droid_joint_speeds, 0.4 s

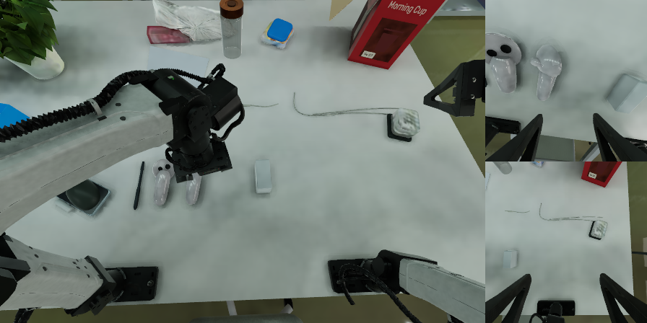R joints -12 76 99 -83 -5 -11, 278 -351 317, 51 -1 -86, 1 -100 2, 94. L joints -42 103 85 -72 1 -57, 240 86 112, -2 0 -100, 26 -97 0, 70. Camera 67 10 559, 40 -3 -91, -3 -100 1

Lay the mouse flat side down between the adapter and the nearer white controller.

[0.00, 0.00, 0.00, 0.00, 0.00, 0.00, 0.00, 0.28, -0.34, -0.41, 0.10, 0.01, 0.11, 0.22]
